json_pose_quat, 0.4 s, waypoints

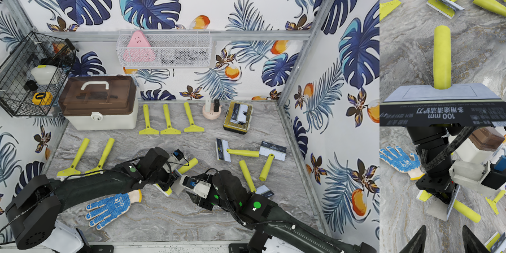R 184 -75 170, 52 68 -52, 85 -38 35, 50. L 262 -9 92, 38 -51 -77, -77 -63 4, 23. Camera -128 -61 883, 62 -1 -78, -1 -100 0
{"right": {"position": [0.184, -0.075, 0.170], "rotation": [0.120, -0.681, -0.543, -0.476], "gripper": 0.050}, "left": {"position": [0.262, -0.009, 0.092], "rotation": [0.161, 0.853, -0.396, 0.299], "gripper": 0.023}}

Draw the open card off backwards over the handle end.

{"right": {"position": [0.225, -0.071, 0.194], "rotation": [0.034, -0.709, -0.431, -0.556]}, "left": {"position": [0.282, -0.005, 0.121], "rotation": [0.152, 0.853, -0.360, 0.345], "gripper": 0.000}}
